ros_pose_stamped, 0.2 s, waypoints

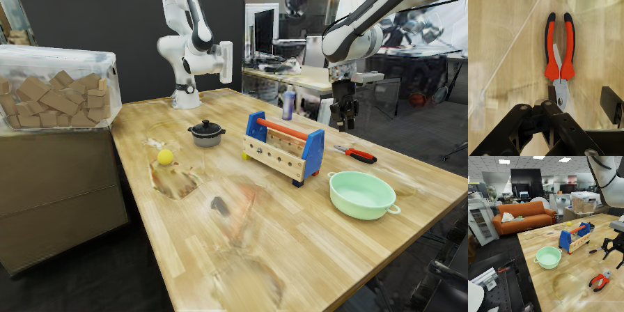R 584 -208 97, -34 7 -94, 7 100 4, 51. Camera 217 594 426, 69 -53 -49, -61 -79 -1
pose: {position: {x: 0.5844, y: -0.2078, z: 0.0974}, orientation: {x: -0.032, y: -0.984, z: -0.028, w: 0.175}}
gripper: {position: 0.0512}

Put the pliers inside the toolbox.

pose: {position: {x: 0.5883, y: -0.2150, z: 0.0846}, orientation: {x: -0.028, y: -0.981, z: -0.006, w: 0.194}}
gripper: {position: 0.0506}
